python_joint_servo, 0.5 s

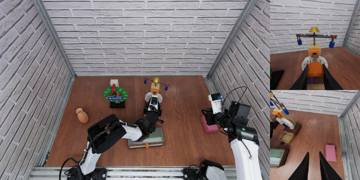R joints -17 49 50 -44 -23 -19, 270 -322 241, 76 16 -63, 20 -98 0, 26. L joints -58 118 59 59 -47 0, 376 -61 184, 98 -18 -1, -18 -98 1, 33. Camera -108 50 896, 62 0 -79, 0 -100 0
right.servo_j([-0.293, 0.850, 0.873, -0.760, -0.393, -0.336])
right.gripper.move(0.026)
left.servo_j([-1.007, 2.055, 1.027, 1.035, -0.824, 0.000])
left.gripper.move(0.033)

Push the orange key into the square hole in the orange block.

left.servo_j([-0.991, 2.067, 1.051, 1.021, -0.813, 0.001])
left.gripper.move(0.022)
